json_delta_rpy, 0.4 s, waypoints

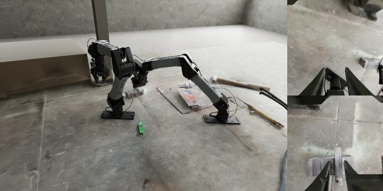R 260 221 61, 47 31 -83, 54 -84 -1, 36. L 149 441 155, 17 14 -97, 66 -75 0, 49. Camera -862 96 675, 85 6 -52, 7 -100 0

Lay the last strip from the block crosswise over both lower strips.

{"right": {"position": {"x": -1.9, "y": -1.9, "z": -7.1}, "rotation": {"roll": -1.2, "pitch": 0.5, "yaw": 1.0}}, "left": {"position": {"x": 0.0, "y": -0.1, "z": 0.0}, "rotation": {"roll": -0.1, "pitch": 0.1, "yaw": 0.0}}}
